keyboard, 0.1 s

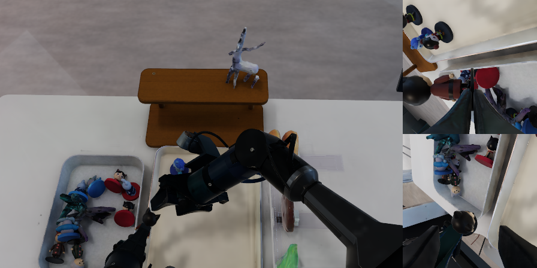R -88 692 275, -72 68 -14, 67 74 10, 51. L -158 734 214, 1 74 67, -52 57 -63, 3. Camera 866, -4 85 53, 100 4 0

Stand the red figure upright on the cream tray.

L> x3
